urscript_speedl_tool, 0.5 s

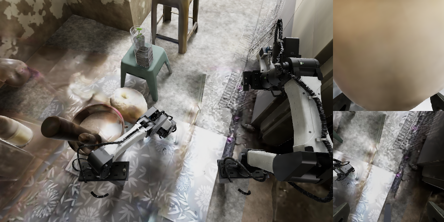R 339 598 434, -1 89 46, 100 1 1, 94. L -157 1136 527, -79 23 57, 60 5 80, 94. Camera 1188, 0 88 47, 100 0 0

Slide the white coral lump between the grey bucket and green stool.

speedl(in_tool([0.000, 0.000, 0.000, 0.00, 0.00, 0.00]), a=5) # right
rq_move(0) # right
speedl(in_tool([0.004, 0.000, 0.015, -0.02, 0.00, -0.02]), a=5) # left
rq_move(0) # left
